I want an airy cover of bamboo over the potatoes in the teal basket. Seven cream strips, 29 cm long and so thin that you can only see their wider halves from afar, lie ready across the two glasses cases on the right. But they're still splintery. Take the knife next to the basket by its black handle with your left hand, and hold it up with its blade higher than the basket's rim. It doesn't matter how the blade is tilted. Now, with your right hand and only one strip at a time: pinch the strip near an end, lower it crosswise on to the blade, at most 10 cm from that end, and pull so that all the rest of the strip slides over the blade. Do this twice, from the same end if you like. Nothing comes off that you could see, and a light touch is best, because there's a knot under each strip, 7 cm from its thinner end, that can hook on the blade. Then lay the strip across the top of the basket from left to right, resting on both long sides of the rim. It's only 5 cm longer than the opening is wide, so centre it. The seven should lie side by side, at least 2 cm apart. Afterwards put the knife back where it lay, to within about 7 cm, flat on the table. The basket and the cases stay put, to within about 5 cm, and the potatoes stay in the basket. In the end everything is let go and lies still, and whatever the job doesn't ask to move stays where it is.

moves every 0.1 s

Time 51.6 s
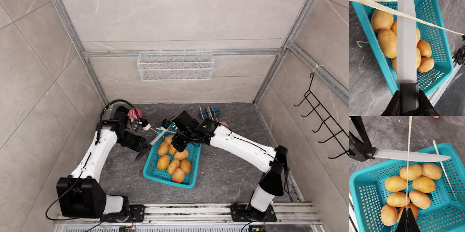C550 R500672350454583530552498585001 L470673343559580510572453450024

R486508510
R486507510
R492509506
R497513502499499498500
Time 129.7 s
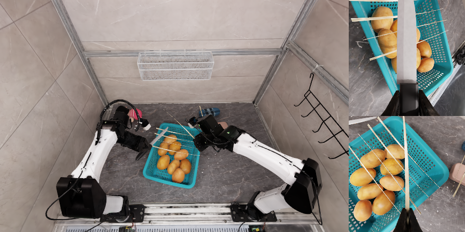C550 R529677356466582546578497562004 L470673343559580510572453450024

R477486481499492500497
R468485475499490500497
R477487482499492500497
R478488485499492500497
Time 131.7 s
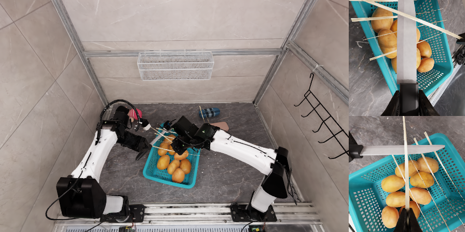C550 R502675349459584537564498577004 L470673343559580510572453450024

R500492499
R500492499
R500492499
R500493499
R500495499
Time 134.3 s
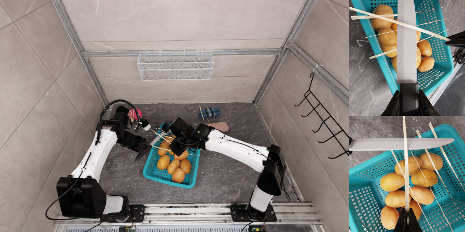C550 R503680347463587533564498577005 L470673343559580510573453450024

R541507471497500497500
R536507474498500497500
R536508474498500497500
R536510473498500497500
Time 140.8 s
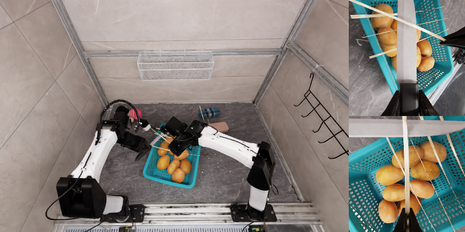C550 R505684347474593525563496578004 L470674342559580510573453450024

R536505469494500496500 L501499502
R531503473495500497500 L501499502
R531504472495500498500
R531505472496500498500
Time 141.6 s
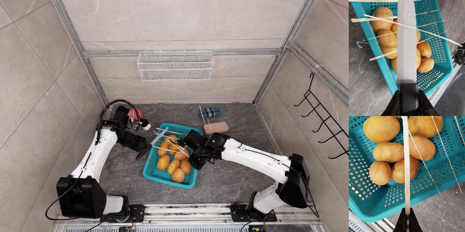C550 R528689331482596520563495578004 L470673343560580511572453450024

R530511472496501499500
R530512471496501499500
R526512474496501499500
R526507474496501499500
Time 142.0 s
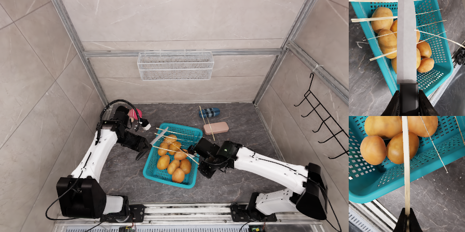C550 R539692324484597519563496577005 L470673343560580511572453449024

R527505472495500498500
R522503475495500498500
R517499481494500496500
R514497487492500494500
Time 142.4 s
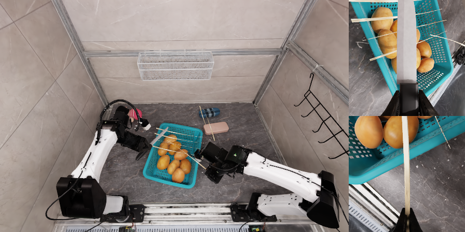C550 R546693319486598517563496577005 L470673343560580511572453449024

R516496496490500492500
R517493505490500491500
R500494516492493493500
R484497520494484495500
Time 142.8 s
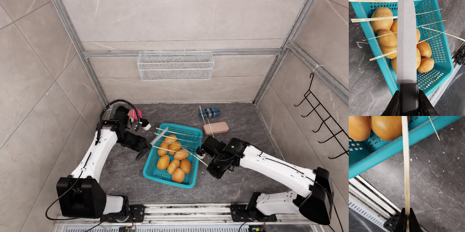C550 R549692323494599510563496578005 L470673343560580511572453449024

R480499514496484498500
R475499516497482500500
R472497519498481501500
R473496519498483501500
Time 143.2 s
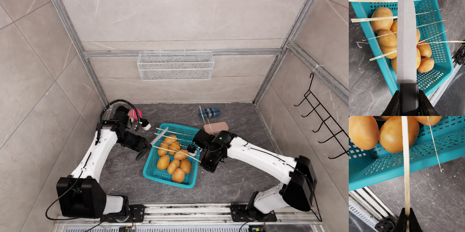C550 R542692329495600507549496587005 L470673343560580511572453449024

R475500517498484500500
R479500513497485500500
R479500513497485501500
R482500511497487501500
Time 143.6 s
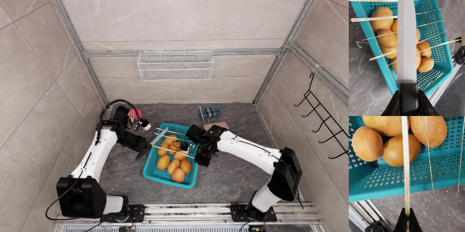C550 R535692335495600506536496593005 L470673343560580510572453449024

R488504505497491500500
R491507502497494499500
R493509499496496498500
R493509500497497498500
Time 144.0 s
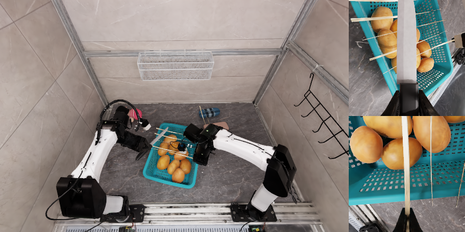C550 R534695337497600504530497595005 L470673343560580510572453449024

R492508500497498499500
R492507501
R492506501498499499500
R493505500
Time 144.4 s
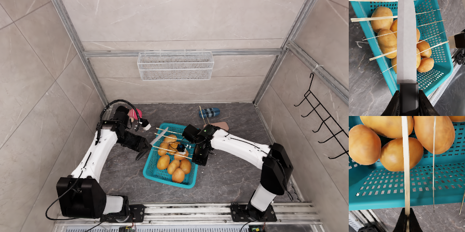C550 R533697337498600503530498595005 L470673343560580510572453449024

R494503500
R495500500
R494499500
R494499500
R495500500
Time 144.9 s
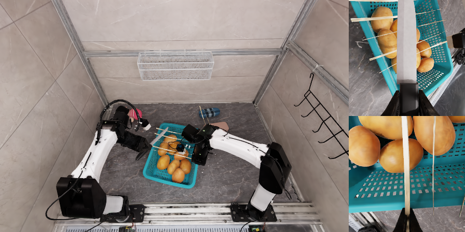C550 R533697338498600503530498595005 L470673343560580510572453449024

R497501499
R498501497
R498500497
R499499497
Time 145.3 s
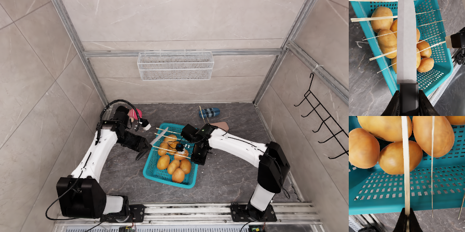C550 R532697338498600503530498595005 L470673343560580510572453449024

R500500497
R500500497
R500500497
hold
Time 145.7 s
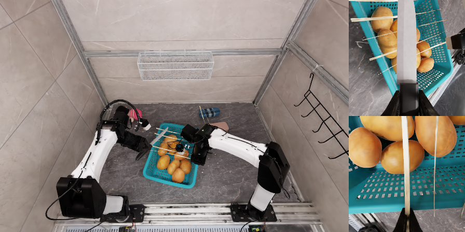C550 R532697337498600502529499596005 L470673343560580510572453449024

hold
hold
hold
R500500500500500500514
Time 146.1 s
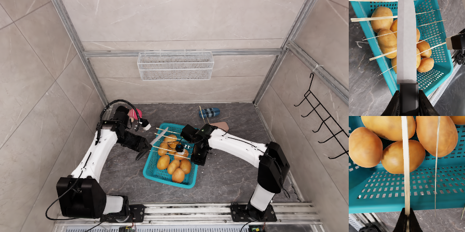C550 R532697337498600502529499596007 L470673343560580510572453449024

R500500501500500500514
R500500500500500500510
R500500500
hold
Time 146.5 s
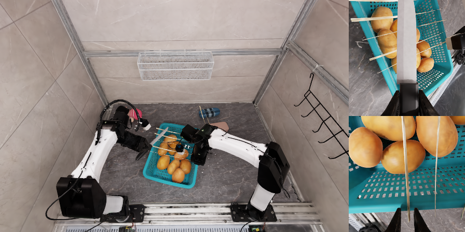C550 R532697337498600502529499596018 L470673343560580510572453449024

hold
R501482502502500504500
R501464503503500507500
R510463514506507510500
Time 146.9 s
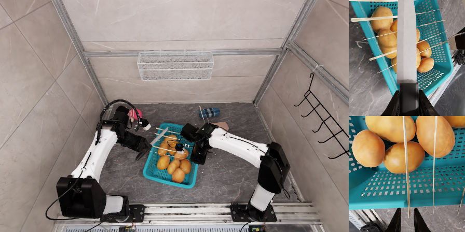C550 R531694337496600502529499596018 L470673343560580510572453449024

R520469524508513511500
R531484532509519510500
R532497535508521509500
R522502527507516507500
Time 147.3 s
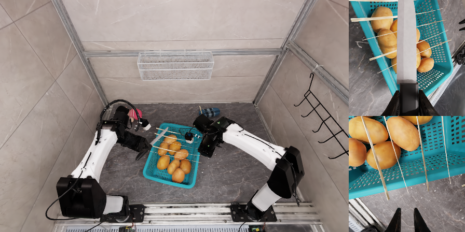C550 R541689346489599510546496589018 L470673343560580510572453449024

R518500530508516508500
R519498534510518510500
R517497530509516509500
R520496533510518509500
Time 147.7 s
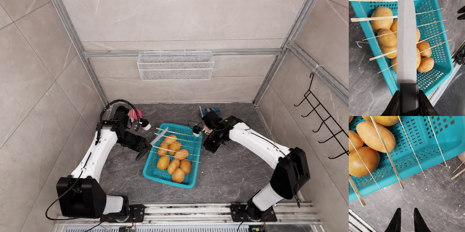C550 R547690354486598517560495580018 L470673343560580510572453449024

R520496535511518510500
R517497529510515509500
R521496533511517509500
R521495536512518509500
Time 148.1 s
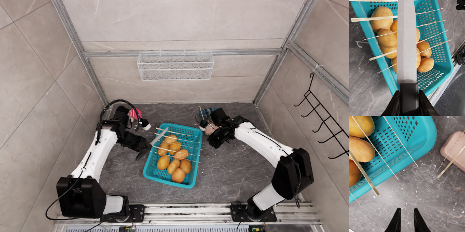C550 R553692361483595525572495569018 L470673343560580510572453449024

R517495531511516508500
R521495534512518509500
R522495537512519509500
R520494532511516508500
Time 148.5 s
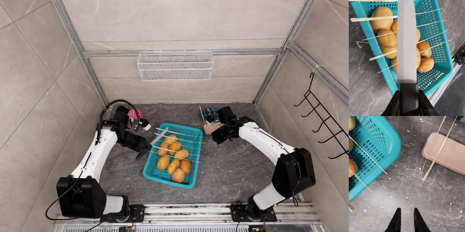C550 R560692370483592534583496555018 L470673343560580510572453449024

R521497536512518508500
R520504537512520509500
R516519535511522507500
R511529533510522505500
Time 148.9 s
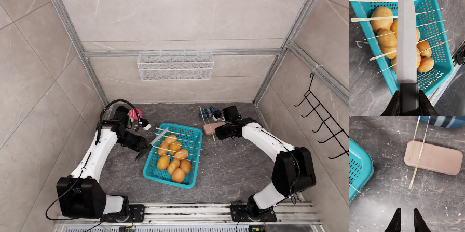C550 R565696377484589543592498539018 L470673343560580510572453449024

R505532528509520503500
R504527526510518502500
R501518524511515502500
R501512521511513501500
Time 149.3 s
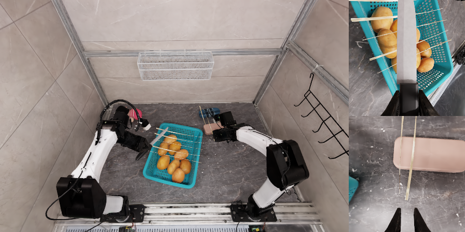C550 R565707381489588547597499525018 L470673343560580510572453449024

R501510519509511501500
R502508516508509501500
R503507514507508500500
R503507511506507500500
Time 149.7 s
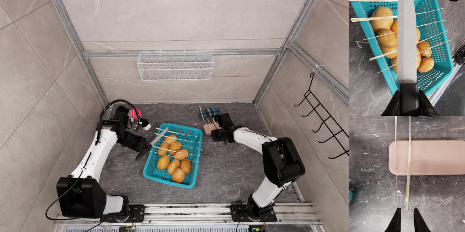C550 R565710384492586550598499519018 L470673343560580510572453449024

R502507510506507500500
R502508509506506500500
R502508508506506500500
R503505508505505499500
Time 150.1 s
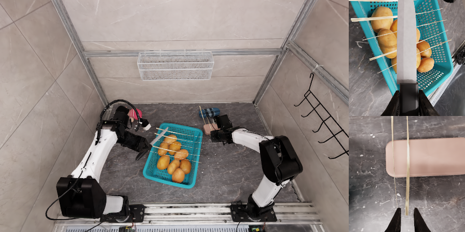C550 R565713385493586551599499515018 L470673343560580510572453449024

R503501507505504499500
R503499507505503499500
R503498507505503500500
R503498506505503500500
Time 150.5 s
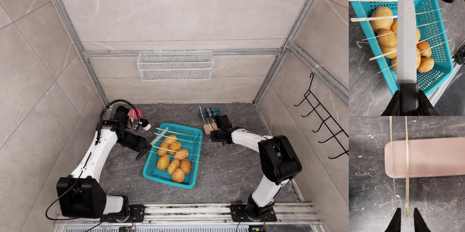C550 R565713385494585552599499514018 L470673343560580510572453449024

R503499506504503499500
R503499504503502499500
R501499503503502499500
hold
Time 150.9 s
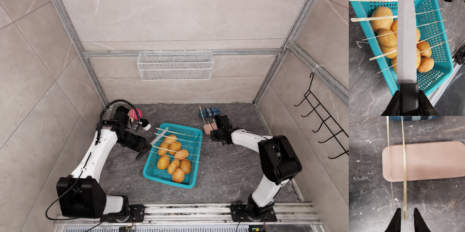C550 R565713386496584555599497512018 L470673343560580510572453449024

hold
hold
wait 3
R500505502
R499510503
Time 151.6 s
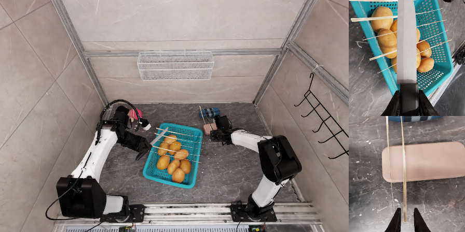C550 R565713387496583556599497511018 L470673343560580510572453449024

R498514504
R499512502
R499509501
R499507501
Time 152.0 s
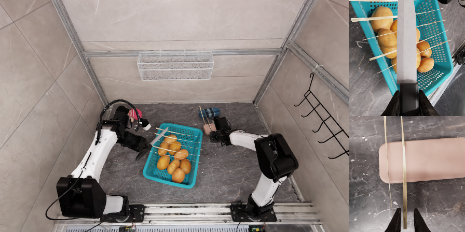C550 R565717387496583555599497511018 L470673343560580510572453449024

R499508501
R499511501
R499511500
R499508501
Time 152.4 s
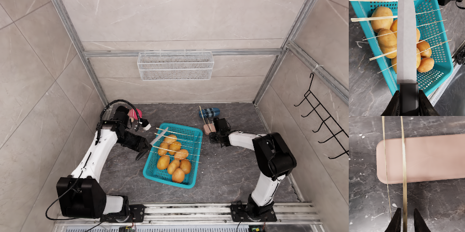C550 R565720387496583555599497511018 L470673343560580510572453449024

R499505500
R499502501
hold
R500502500
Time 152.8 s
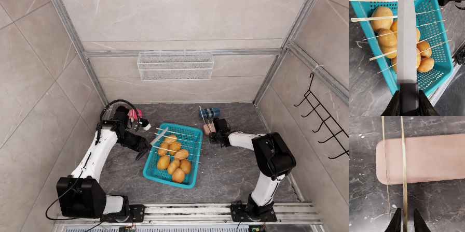C550 R565720388496583556599497511018 L470673343560580510572453449024

R500502499
R500502499
R500502499
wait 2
R499500500499500501482
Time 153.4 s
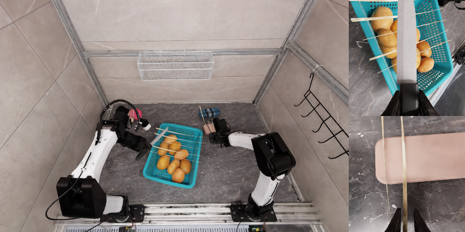C550 R565720387496583555599497511012 L470673343560580510572453449024

R499500500500500501482
R499500500500500501495
hold
hold
hold
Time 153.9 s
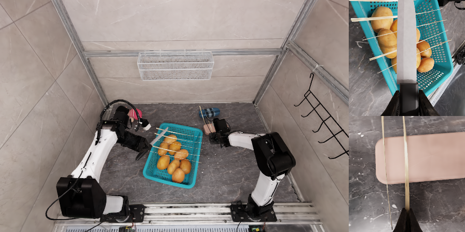C550 R565720387496583555599497511004 L470673343560580510572453449024

R502485500502500500497
R504470500504500500497
R505448494505498500497
R506427488505496501497
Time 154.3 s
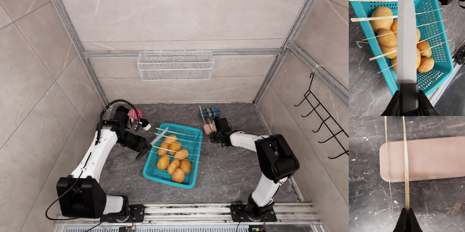C550 R565714386495582557599498512004 L470673343560580510572453449024

R504417484505494500497
R503417481503493500497
R493433474501490498497
R484448466498487497497
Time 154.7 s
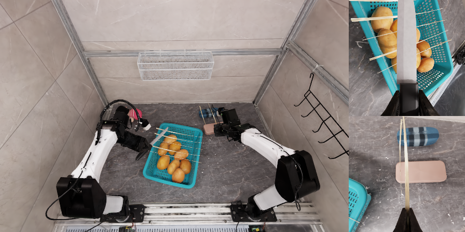C550 R564689383489577562598499517004 L470673343560580510572453449024

R474468463496485497497
R467478464496484497497
R466482467497484497497
R477483476499488498497
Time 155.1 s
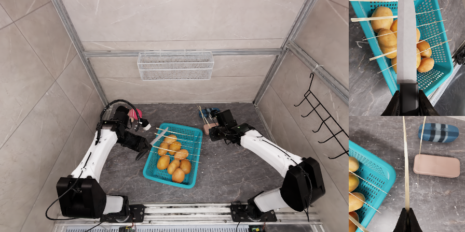C550 R553685372482581556594498533004 L470673343560580510572453449024

R477480478500489499497
R474477478501489499497
R466475475502486499497
R474477480502489500497
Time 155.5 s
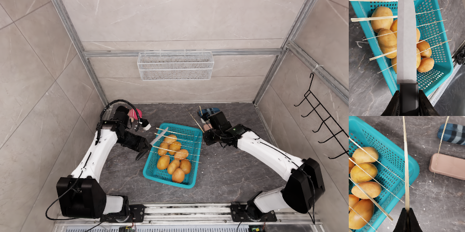C550 R543683365476582551589498545004 L470673343560580510572453449024

R477478480502490500497
R475478478502490500497
R468476474502487500497
R475478480502490500497
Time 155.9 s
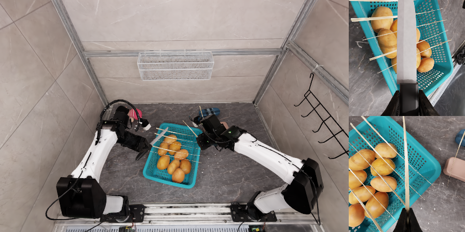C550 R533680358469582548583498556004 L470673343560580510572453449024

R477479482502491500497
R475482480501490499497
R469482476500488499497
R476486482500491498497
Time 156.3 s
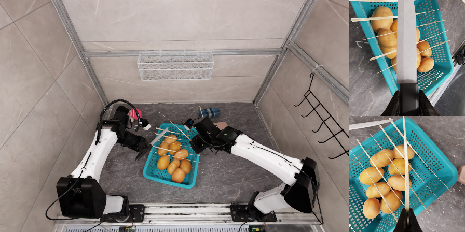C550 R523676351463582544575498566004 L470673343560580510572453449024

R476487483500491498497
R474488482500490498497
R470486481500488499497
R476487485500490499497
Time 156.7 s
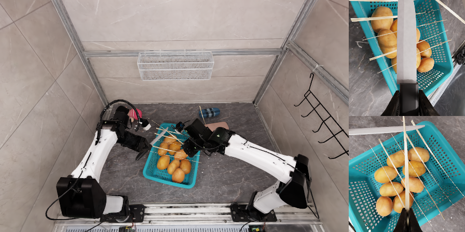C550 R514674346460583539568499573004 L470673343560580510572453449024

R481490495500494499497
R484493502500496499497
R484494505501497499497
R486494504
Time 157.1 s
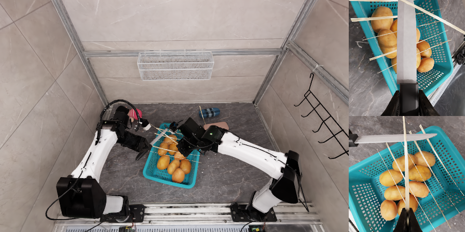C550 R508675347460584537566499575004 L470673343560580510572453449024

R488492503
R490491503
R491491503
R492492503
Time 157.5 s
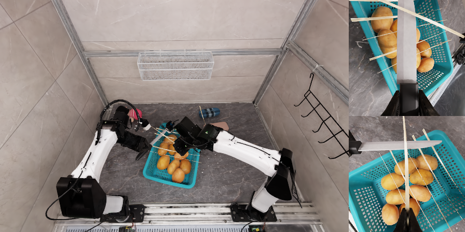C550 R504675348459584537565499576004 L470673343560580510572453449024

R492492503
R494492502501498499497
R496492501
R499492500
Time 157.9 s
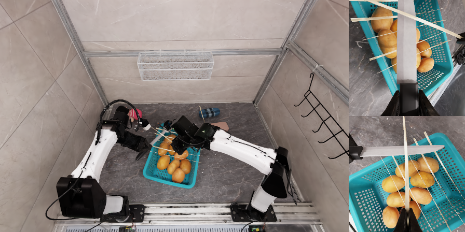C550 R502675349459584536565499576004 L470673343560580510572453449024

R500492499
R500492499
R500492499
R500493499
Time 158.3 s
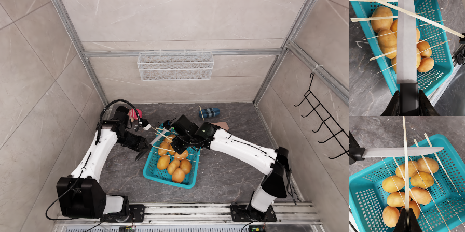C550 R502673349459584536564498577004 L470673343560580510572453449024

R500497499
hold
hold
hold
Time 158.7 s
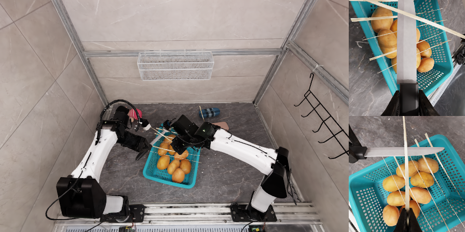C550 R502673348459584536563498577004 L470673343560580510572453449024

hold
R496499504500501501507
R492499507
R488501510
R486504511
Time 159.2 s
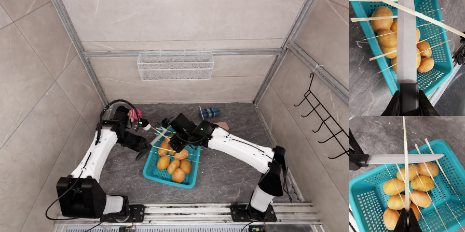C550 R499672350458583537563498577004 L470673343560580510572453449024

R487506511
R487506511
R493509507
R498512504498501498500
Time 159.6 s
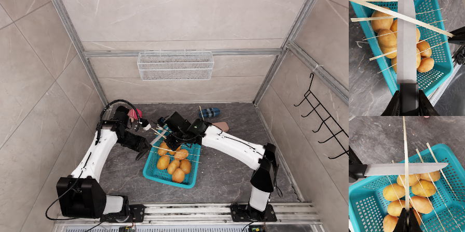C550 R495673353459584536563498577004 L470673343560580510572453449024

R502514501498501498500
R503517500497501497500
R504518499497501497500
R506521498496501496500
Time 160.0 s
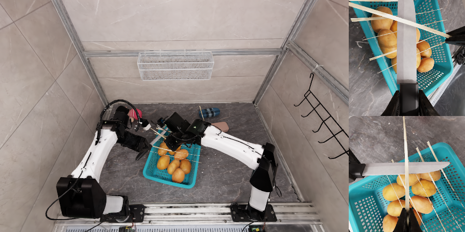C550 R495675353460584536563498577004 L470673343560580510572453449024

R512520493496500496500
R518518489496501496500
R527514482496501496500
R535508476496501497500 L501498501
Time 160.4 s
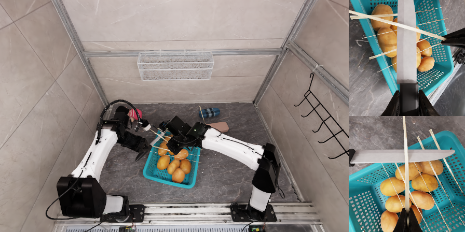C550 R500680350463587533563497577004 L470674342559580509572453450024

R541506471496501497500 L501498501
R542506470497501497500 L501498501
R537506473497501498500 L501498501
R536507473497501498500 L501498500
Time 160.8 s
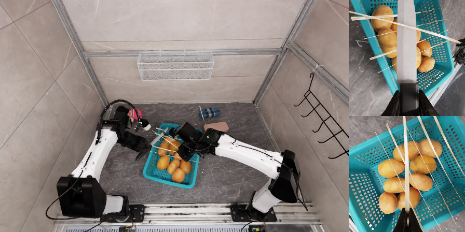C550 R512681342465588532563497578004 L470674343559580510572453450024

R537509472497501499500 L501498500
R537510472497501499500
R537512471
R535514471497501499500
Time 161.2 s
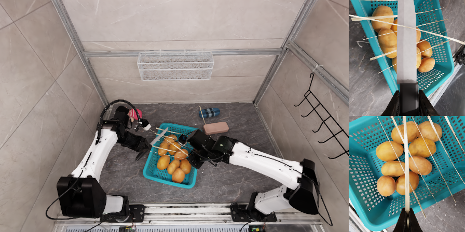C550 R523683334466589531562497578004 L470674343559580510572453450024

R534517472497501499500
R534518473497502499500
R535520473498502499500
R532519475498502499500
